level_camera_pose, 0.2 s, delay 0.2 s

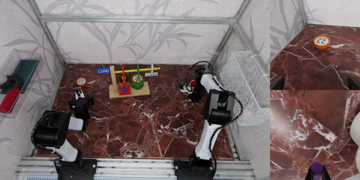R 386 891 528, 9 100 -3, 68 -4 73, 14. L -333 849 532, -37 30 88, 93 11 36, 96. Camera 945, 1 82 57, 100 -1 0
R597723382509600497568496573014 L417712383463530588593511536096

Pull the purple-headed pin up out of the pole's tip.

R599729377513598488569500573000
